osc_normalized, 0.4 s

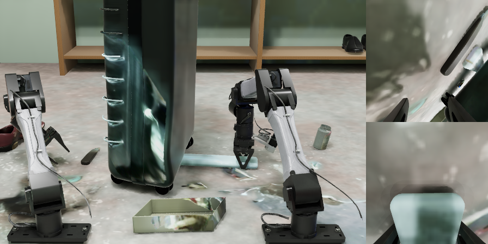R 437 -222 15, -6 -1 -100, -99 13 5, 69. L 420 399 44, 8 -66 -75, 43 -65 62, 53. Camera -1019 -22 663, 94 0 -33, 1 -100 0

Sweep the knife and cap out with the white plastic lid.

[-0.094, -0.263, 0.004, -0.002, 0.003, -0.011, -0.38, 0.000, 0.000, 0.000, 0.000, 0.000, 0.000, -0.15]
